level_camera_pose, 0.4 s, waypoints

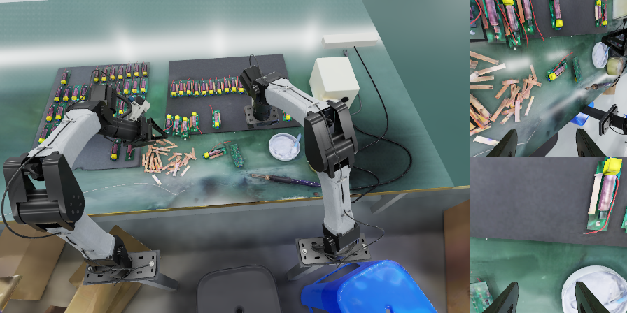R 77 792 570, 1 98 22, 99 -5 16, 55. L -246 720 466, 65 73 22, 76 -64 -9, 57. Camera 870, -1 87 48, 100 1 0
R519698392501598522599495516055 L438680366565573522576436491057

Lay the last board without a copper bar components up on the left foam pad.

R497696365522597507592477531055
